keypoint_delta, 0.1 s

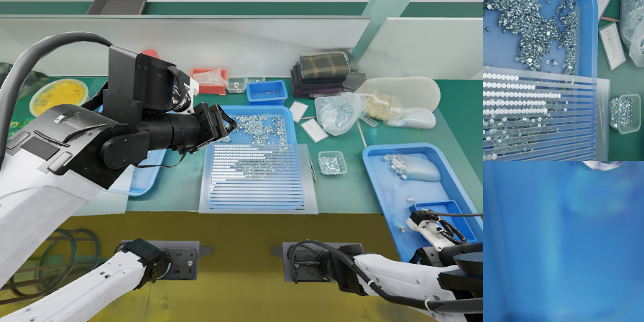R 461 535 -50, 0 99 -13, 100 1 9, 27. L -47 334 226, 55 68 48, 77 -64 3, 62. Camera 559, 0 91 41, 100 0 0

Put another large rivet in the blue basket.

R502505500493500500502501500 L500500500503497500496503500
